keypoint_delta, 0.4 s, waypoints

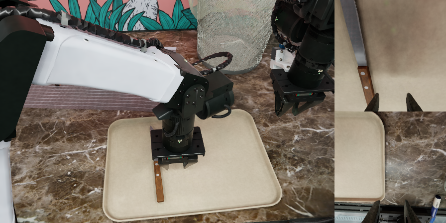R 248 414 363, 0 100 -1, 100 0 9, 29. L 15 509 291, -1 100 -1, 100 1 10, 32. Camera 551, 0 75 66, 100 1 0

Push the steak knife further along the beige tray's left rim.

R499500499497501501506500502 L499521499497499498505500499
